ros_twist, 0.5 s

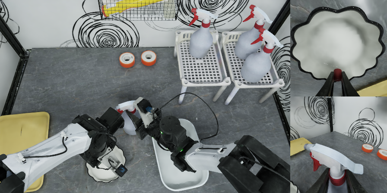R 351 36 153, 68 71 -16, 72 -69 -1, 32. L 224 150 60, 4 10 -99, -76 65 3, 15. Camera 6 1 845, 50 -1 -87, -2 -100 0

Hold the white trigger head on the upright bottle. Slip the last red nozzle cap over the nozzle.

right_twist: {linear: {x: 0.000, y: 0.000, z: 0.000}, angular: {x: 0.00, y: 0.00, z: 0.00}}
right_gripper: {position: 0.025}
left_twist: {linear: {x: 0.001, y: -0.001, z: -0.001}, angular: {x: 0.01, y: 0.00, z: 0.01}}
left_gripper: {position: 0.008}
